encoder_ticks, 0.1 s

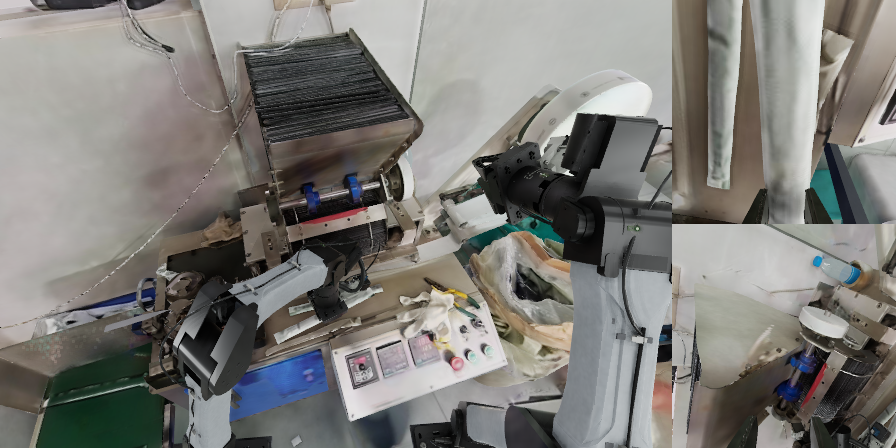R joints -12 77 117 -68 -23 59, 315 -258 486, 88 20 -43, -32 -41 -85, 34. L joints -41 113 87 -64 -3 25, 285 19 75, 3 4 -100, -91 -41 -5, 22. Camera -73 -6 832, 65 -2 -76, -6 -100 -3
1907,2922,3384,1269,1788,2723,34,1582,3339,3037,1324,2014,2328,22

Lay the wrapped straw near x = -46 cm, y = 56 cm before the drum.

1907,2922,3384,1269,1788,2723,34,1584,3398,3066,1367,2017,2411,12
